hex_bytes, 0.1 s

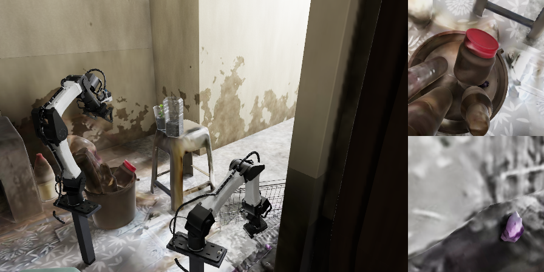R 266 1002 1077, 17 93 32, 85 -31 43, 58. L -502 446 1268, 19 86 47, 92 1 -40, 94. Camera 1107, 0 39 92, 100 0 0

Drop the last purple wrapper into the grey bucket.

7DA89984A80F7CC7FF622800800800800800800000
